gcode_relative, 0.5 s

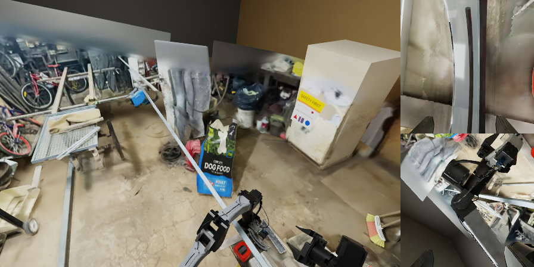R 463 8 298, 26 86 -44, -78 -8 -62, 67. L 504 178 17, 1 -34 -94, -99 14 -7, 59. Camera -32 -7 1067, 54 57 -62, 73 -69 0

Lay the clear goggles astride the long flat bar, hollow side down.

T1 G91 G1 X0.0 Y0.0 Z0.0 A0.0 B0.0 C0.0 S65.8
T2 G91 G1 X-0.6 Y0.2 Z-0.1 A0.0 B0.0 C0.3 S58.2
